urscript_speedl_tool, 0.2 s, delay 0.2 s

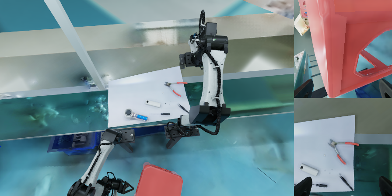R 215 530 486, -6 88 46, 99 1 11, 94. L -137 1088 -110, 86 48 -19, -48 88 8, 94. Camera 1510, -1 88 47, 100 2 0

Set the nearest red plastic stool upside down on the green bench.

speedl(in_tool([0.000, 0.000, 0.000, 0.00, 0.00, 0.00]), a=5) # right
rq_move(0) # right
speedl(in_tool([0.001, -0.002, 0.000, -0.03, 0.01, -0.01]), a=5) # left
rq_move(0) # left
